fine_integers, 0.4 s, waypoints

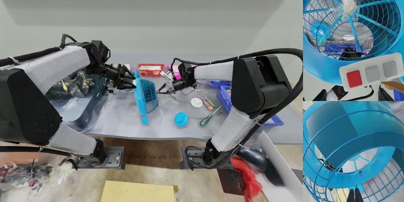R 314 -27 145, -8 91 -41, 53 -31 -79, 0. L 303 105 228, 14 -79 -59, 99 16 3, 60. Camera -76 17 564, 61 -1 -79, 0 -100 1
31378,-2707,14513,-19070,-6052,-2882,0,30314,10502,22778,15113,17491,-7331,6027

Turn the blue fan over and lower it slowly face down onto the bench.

31358,-2661,14441,-19089,-6031,-2835,0,30314,10702,20378,15180,18182,-7483,6022
